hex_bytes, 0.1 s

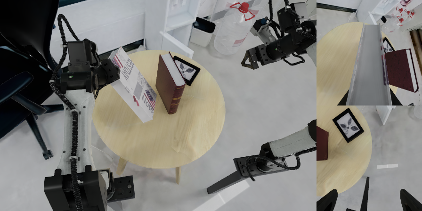R 399 594 532, -19 91 37, 91 2 42, 94. L -104 613 458, 31 67 67, 82 -55 17, 40. Camera 879, 7 87 48, 100 -8 0

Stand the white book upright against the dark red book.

8008008008008008000007A28897E088084E86FFFF
